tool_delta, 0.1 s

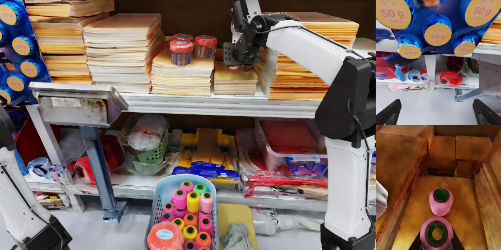R 151 218 737, -4 54 84, 100 -1 5, 29. L -556 265 550, 8 56 83, 100 -6 -6, 94. Camera 305, -1 53 85, 100 2 0

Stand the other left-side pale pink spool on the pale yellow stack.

R500500500500500500492 L500500500500500500501
